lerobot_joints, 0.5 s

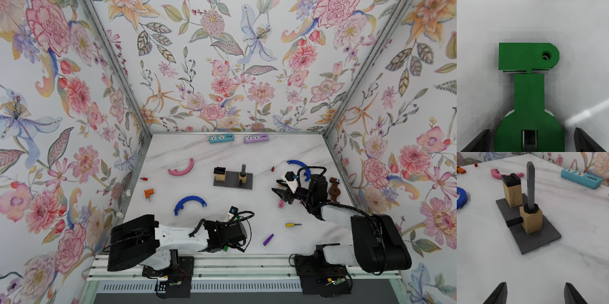R joints 4 78 22 26 -48 -23, 306 -161 110, 54 77 -34, 82 -57 0, 47. L joints -75 81 33 -21 -22 -46, 133 61 22, 46 -23 -86, -42 -91 1, 69. Camera -128 70 892, 63 -1 -77, -1 -100 0
{"right_j1.pos": 3.6, "right_j2.pos": 78.0, "right_j3.pos": 22.1, "right_j4.pos": 26.0, "right_j5.pos": -47.5, "right_j6.pos": -22.9, "right_grip.pos": 51, "left_j1.pos": -74.5, "left_j2.pos": 80.7, "left_j3.pos": 33.2, "left_j4.pos": -21.2, "left_j5.pos": -21.7, "left_j6.pos": -45.6, "left_grip.pos": 74}

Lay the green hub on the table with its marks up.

{"right_j1.pos": 3.6, "right_j2.pos": 78.0, "right_j3.pos": 22.1, "right_j4.pos": 26.0, "right_j5.pos": -47.5, "right_j6.pos": -22.9, "right_grip.pos": 51, "left_j1.pos": -73.9, "left_j2.pos": 81.7, "left_j3.pos": 33.3, "left_j4.pos": -20.9, "left_j5.pos": -20.8, "left_j6.pos": -44.8, "left_grip.pos": 73}
